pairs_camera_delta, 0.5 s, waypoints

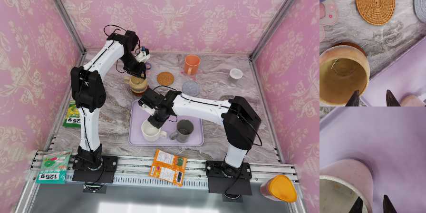R -15 69 825, -20 34 92, 59 -70 39, 26. L -96 -157 886, 35 43 83, 80 33 -51, 35. Camera 841, 0 -49 -87

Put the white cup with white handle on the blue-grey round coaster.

R: position x=-3 y=+1 z=+9 rotation rx=-0.2 ry=+0.5 rz=-0.3 grip=-26 | L: position x=+1 y=-4 z=-11 rotation rx=+0.4 ry=+0.5 rz=-0.1
